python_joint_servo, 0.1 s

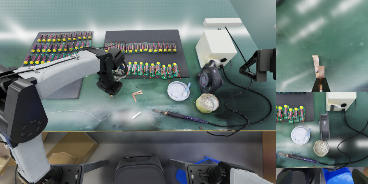R joints -12 78 99 -84 -6 -10, 279 -352 304, 46 0 -89, -1 -100 0, 92. L joints -30 125 96 -64 0 2, 352 110 28, -4 2 -100, -52 -85 1, 6. Camera 85 -27 573, 44 2 -90, 0 -100 -2
right.servo_j([-0.205, 1.360, 1.721, -1.460, -0.097, -0.178])
right.gripper.move(0.092)
left.servo_j([-0.516, 2.182, 1.684, -1.119, 0.002, 0.033])
left.gripper.move(0.006)

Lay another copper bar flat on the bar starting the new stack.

left.servo_j([-0.501, 2.148, 1.679, -1.113, -0.004, -0.004])
left.gripper.move(0.000)
